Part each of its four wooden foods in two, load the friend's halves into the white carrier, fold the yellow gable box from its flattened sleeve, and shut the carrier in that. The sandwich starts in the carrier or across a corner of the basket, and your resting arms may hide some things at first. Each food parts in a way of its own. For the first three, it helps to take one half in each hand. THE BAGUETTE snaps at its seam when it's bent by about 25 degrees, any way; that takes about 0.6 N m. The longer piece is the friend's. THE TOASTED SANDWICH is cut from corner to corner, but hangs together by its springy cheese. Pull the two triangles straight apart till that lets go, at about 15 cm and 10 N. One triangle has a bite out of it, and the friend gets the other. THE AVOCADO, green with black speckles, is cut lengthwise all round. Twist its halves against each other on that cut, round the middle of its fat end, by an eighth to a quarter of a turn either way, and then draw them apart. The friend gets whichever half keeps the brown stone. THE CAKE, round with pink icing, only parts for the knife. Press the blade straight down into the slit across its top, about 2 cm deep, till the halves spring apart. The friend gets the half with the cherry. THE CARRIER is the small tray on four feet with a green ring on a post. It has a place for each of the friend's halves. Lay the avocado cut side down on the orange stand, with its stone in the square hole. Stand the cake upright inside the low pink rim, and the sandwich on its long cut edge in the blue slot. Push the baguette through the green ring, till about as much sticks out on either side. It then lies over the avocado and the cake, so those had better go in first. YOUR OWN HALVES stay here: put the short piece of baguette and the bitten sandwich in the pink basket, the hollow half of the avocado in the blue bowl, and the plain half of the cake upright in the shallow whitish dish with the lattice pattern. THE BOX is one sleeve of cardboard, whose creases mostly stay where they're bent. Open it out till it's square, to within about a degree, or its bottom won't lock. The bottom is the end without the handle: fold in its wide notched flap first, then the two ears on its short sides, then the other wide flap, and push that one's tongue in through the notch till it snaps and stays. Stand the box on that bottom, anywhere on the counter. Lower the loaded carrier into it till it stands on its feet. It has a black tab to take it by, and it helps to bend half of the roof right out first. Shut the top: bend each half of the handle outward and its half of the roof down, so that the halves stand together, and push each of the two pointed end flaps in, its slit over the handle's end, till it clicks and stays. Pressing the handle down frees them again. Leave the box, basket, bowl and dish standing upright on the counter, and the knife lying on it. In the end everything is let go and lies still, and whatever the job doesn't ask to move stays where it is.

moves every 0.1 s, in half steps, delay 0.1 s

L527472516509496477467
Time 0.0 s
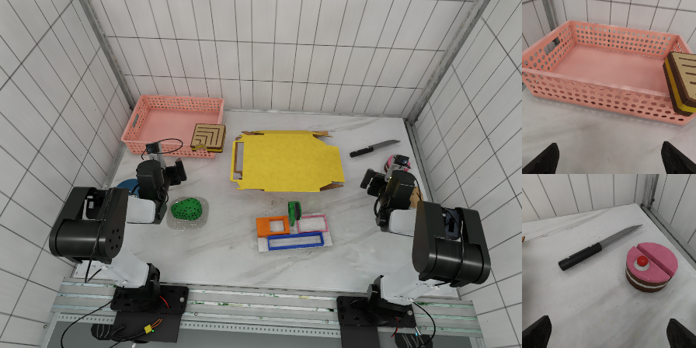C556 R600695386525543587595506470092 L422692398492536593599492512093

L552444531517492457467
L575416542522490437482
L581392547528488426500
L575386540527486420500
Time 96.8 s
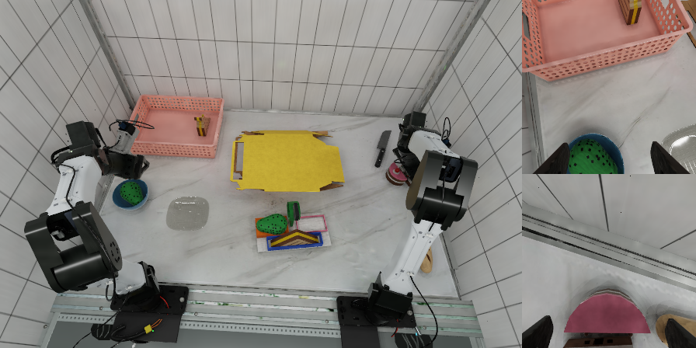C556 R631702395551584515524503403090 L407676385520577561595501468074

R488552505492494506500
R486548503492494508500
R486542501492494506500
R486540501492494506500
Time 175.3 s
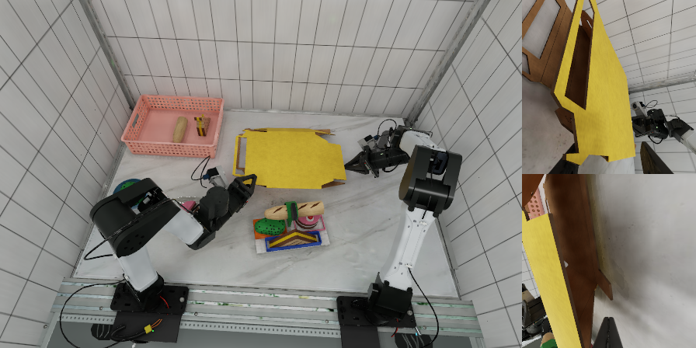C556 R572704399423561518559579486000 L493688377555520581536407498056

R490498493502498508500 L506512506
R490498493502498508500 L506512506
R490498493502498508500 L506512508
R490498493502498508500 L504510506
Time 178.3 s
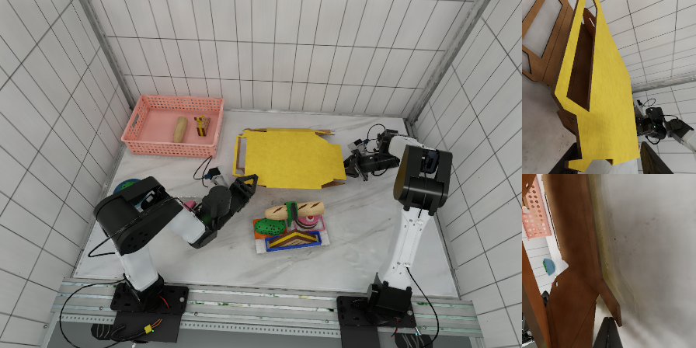C556 R565708399420557517556582486000 L494690378554522581538408499056

R499514510504504498500
R498514508
R496524508
R498532508502502494500
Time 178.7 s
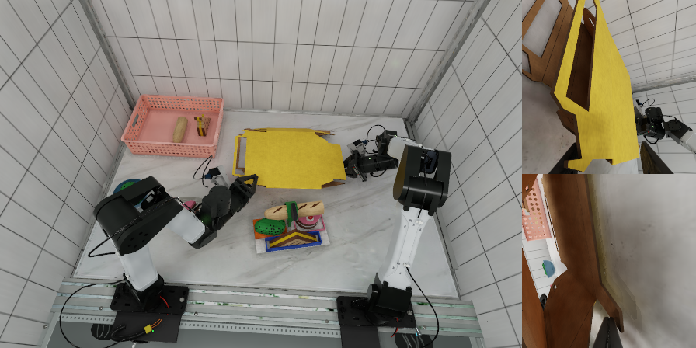C556 R564709400420557518556582487000 L494690378554522581538408499056

R498534504500502494500
R500538504497502490500 L502500504
R504542502495502488500 L502500508
R506544502495502486500 L505500510
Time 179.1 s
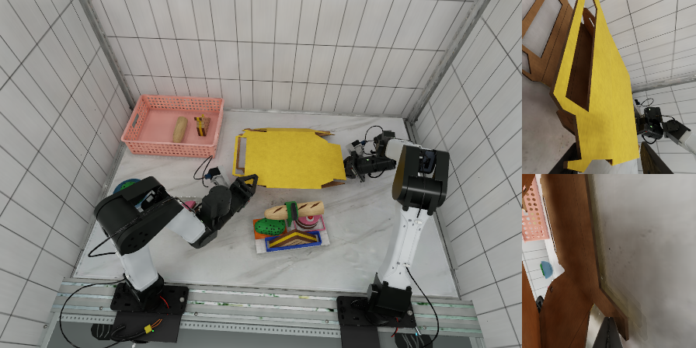C556 R563711400420557519556582488000 L494690378554522581538408499056

R506546500493502484500 L503502510
R506542500493502486500 L500502508
R506538500495502488500 L501504510
R506538500495502488500 L503502514
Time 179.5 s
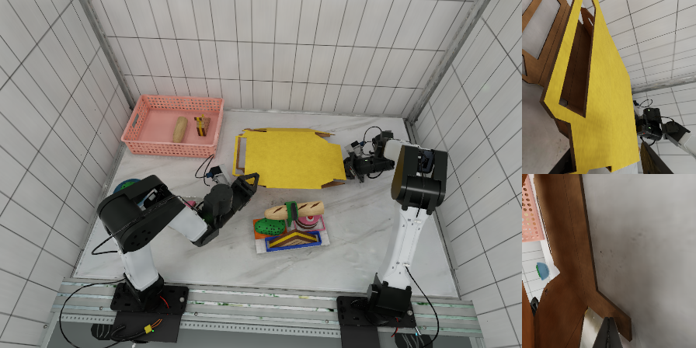C556 R563713401421559519558581488000 L495690379554522581538408499056

R506538500495502488500 L505502514
R506538500495502486500 L503500510
R506538500495500486500
R508538500497500486500
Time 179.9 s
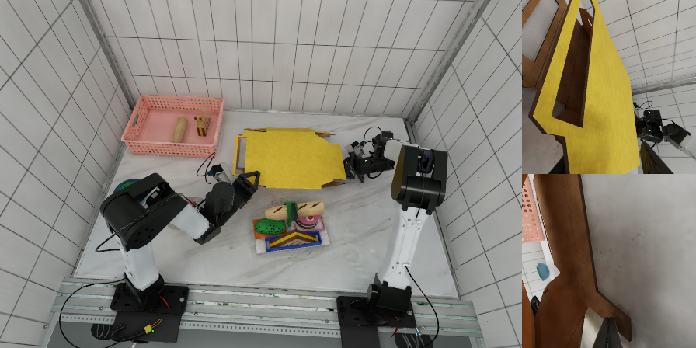C556 R563713401421559519557581487000 L496690381554521581538408499056

R508538500497500486500
R508538500497500486500
R506538500497500486500
R508538500497500486500
R506538500497500486500
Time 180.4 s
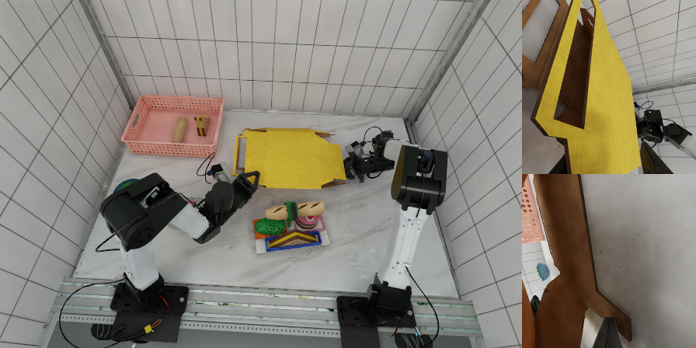C556 R563713401421559519557581487000 L496690381554522581538408499056

R508538500497500486500
R508538500497500486500 L500500500500500498460
R506538500497500486500 L500500500500500498460
R508538500497500486500 L500500500500500498462
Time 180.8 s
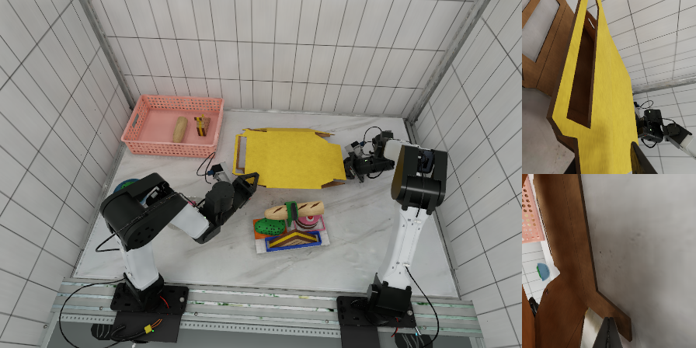C556 R563713401421559519557581487000 L496690381554522581538408499028

R508538500497500486500 L500500500500500498483
R508538500497500486500 L500498500500500498495
R508538500497500486500
R508538500495500488500
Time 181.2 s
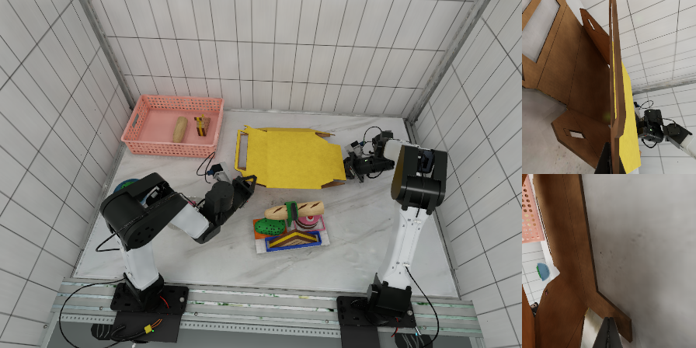C556 R563713401421559519557581487000 L496690382554522581539408499003

R508538500495500486500
R508542500497500486500
R508548500497500486500
R508548500497500486500 L504492502499500514498
R508548500495500486500 L506482506500502530498
R508548498495500486500 L509472511501500546498
R508546496493500488500 L507468516499500554498
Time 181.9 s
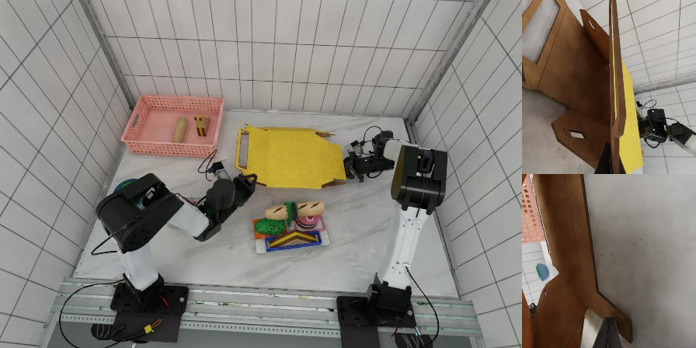C556 R563713401422559520558581488000 L496688383553525581544410498003

R508548494493500488500 L505472518500498560498
R508548492491500489500 L505474516500496562498
R508548492491500487500 L505476516500496564498
R505548490489500487500 L503476518500496564498
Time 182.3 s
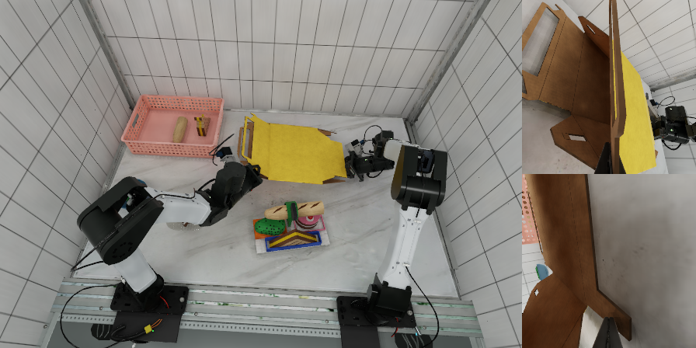C556 R563713402422559521558581490000 L499682386547536581565424497003

R505548488489500489500 L503478520500494564498
R503548486487500489500 L501480520500494564498
R505548486487500489500 L497490524500492568498
R505548484487502487500 L496490530500492566498
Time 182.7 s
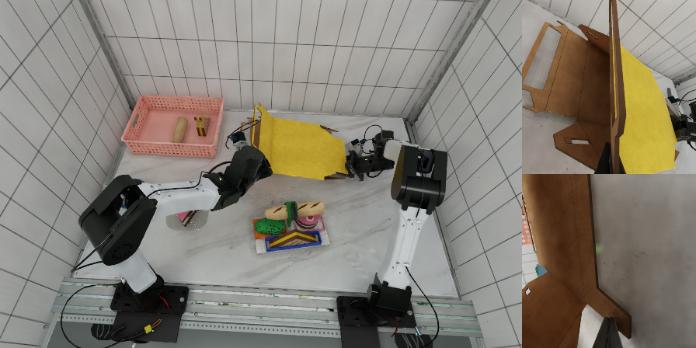C556 R563713403422558522558581491000 L503676390536547581584445494003

R505548484485502487500 L496494532500490564498
R505548482485500489500 L494498532500490564498
R505548482485500489500 L492506533500490568498
R505548482485500489500 L490510535500490568498
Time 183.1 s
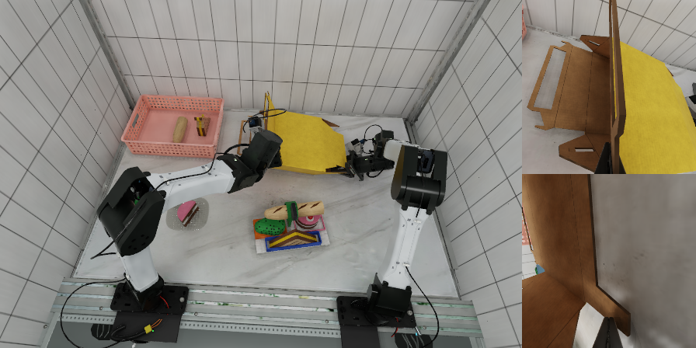C556 R563713403422558522558581491000 L507671396523553581595469493003

R505548482485500489500 L486516535500490558498
R505548482485500489500 L482520531499490544498
R505548482485500489500 L479522525498490532498
R505548482485500489500 L481522521497490522498
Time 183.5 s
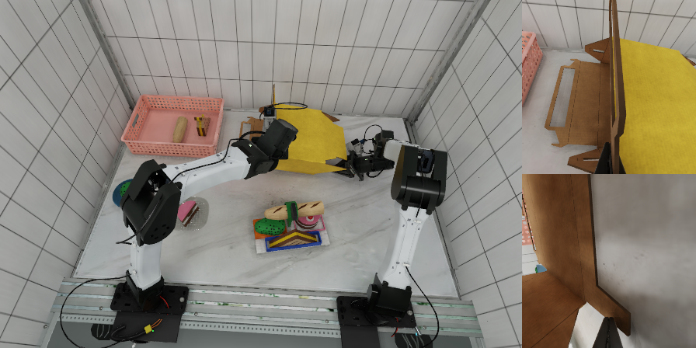C556 R563713403422558522558581491000 L509669402511556582599492493003

R505548482485500489500 L483522519497492516498
R505548482485500489500 L483524521497492512498
R505548482485500489500 L483524521497492510498
R505548482485500489500 L483522523496492508498
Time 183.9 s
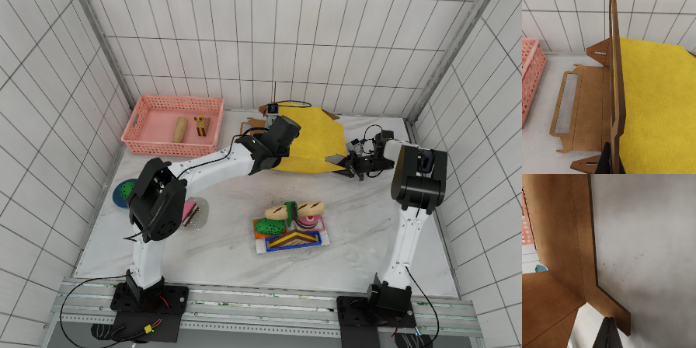C556 R563713403422558522558581491000 L509669405508556583600497493003

R505548482485500489500 L485522519496492506498
R505548482485500489500 L485520515496492506498
R505548482485500489500 L487520509496492504498
R505548482485500489500 L486520505496492504498
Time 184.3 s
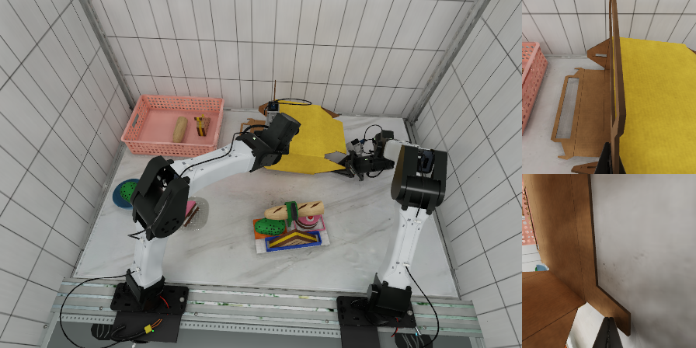C556 R563713403422558522558581491000 L509669407507556583600498493003

R505548482485500489500 L486520505496492504498
R505548482485500489500 L486520505496492504498
R505548482485500489500 L486520505496492504498
R505548482485500489500 L486520503496492504498
R505548482485500489500 L486520503496492504498
R505548482485500489500 L486520503496492504498
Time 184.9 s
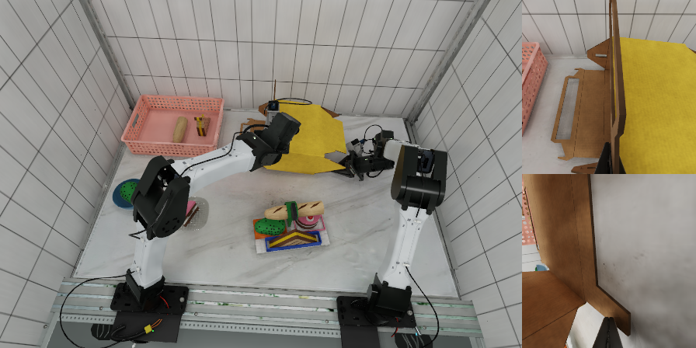C556 R563713403422558522558581491000 L509669407507556583600498493003

R505548482485500489500 L486520501496492504498
R505548482485500489500 L486520501496492504498
R505548482485500489500 L486520501496492504498
R505548482485500489500 L486520501496492504498
R503546482485500489500 L486520501496492504498
R503544482485500489500 L486518501496492504498
R503546482485500489500 L490514499498494502498
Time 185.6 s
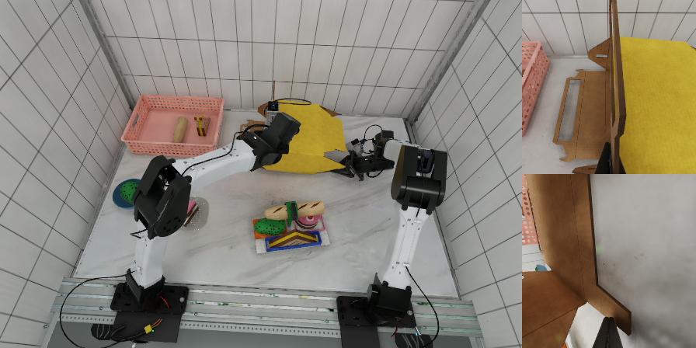C556 R563713403422558522558581491000 L508671408505556582600499495003

R503546482485500489500 L494508498
R503544482485500489500 L496504498
R505544482485500489500 L496504498
R503546482485500489500 L496504498
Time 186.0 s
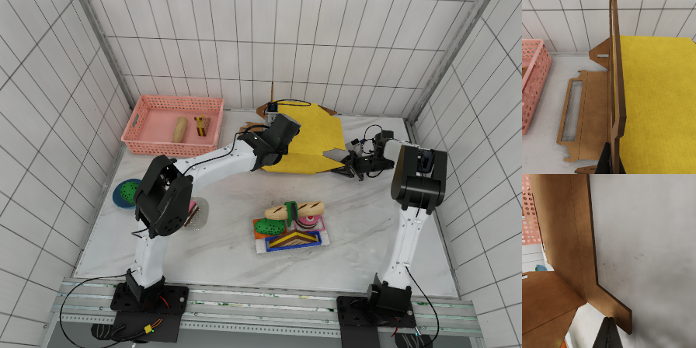C556 R563713403422558522558581491000 L507672408503557582600500496003

R503546482485500489500 L496502498
R503544482485500489500 L496504498
R503544482485500489500 L496504498
R503544482485500489500 L498502498
R503546482485500489500 L498502498
R505544482485500489500 L496502502
R503544482485500489500 L496502508
R503546482485500489500 L496502508
R503546482485500489500 L498502508
R503544482485500489500 L500498504
R503544482485500489500 L502494502
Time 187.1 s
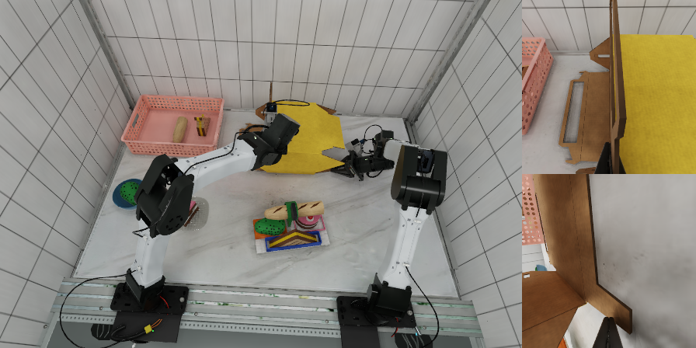C556 R563713403422558522558581491000 L507673409502557582600501497003

R505544482485500489500 L502494502
R505544482485500489500 L504494502
R503544482485500489500 L504492502
R503544482485500489500 L504492502
R503544482485500489500 L504492502
R503544482485500489500 L504492502
R503544482485500489500 L504492502
R503544482485500489500 L502494502
R503544482485500489500 L502494502
